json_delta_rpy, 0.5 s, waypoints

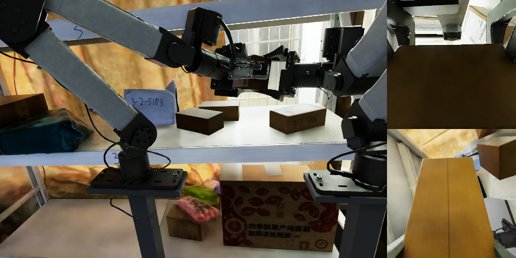R 217 -47 187, 38 92 1, -31 14 -94, 78. L 239 -6 187, 77 -56 -32, -28 16 -95, 83. Camera -414 5 278, 92 20 -34, 17 -98 -9

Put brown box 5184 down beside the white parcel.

{"right": {"position": {"x": -0.4, "y": 0.0, "z": -0.8}, "rotation": {"roll": 0.0, "pitch": 0.2, "yaw": 0.5}, "grip": 0.80}, "left": {"position": {"x": 0.1, "y": 0.7, "z": -4.8}, "rotation": {"roll": 0.5, "pitch": 0.5, "yaw": 0.0}, "grip": 0.84}}
